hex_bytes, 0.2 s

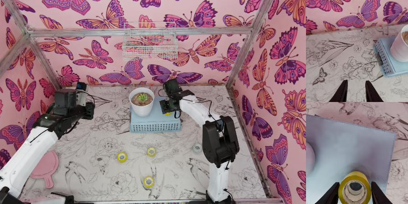R 76 770 594, -15 86 48, 96 1 28, 52. L -286 634 500, 13 61 78, 99 0 -16, 30. Camera 892, 0 77 63, 100 0 0

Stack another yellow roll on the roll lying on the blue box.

7FC7F87E38038047E24288038027FA800800800AB7
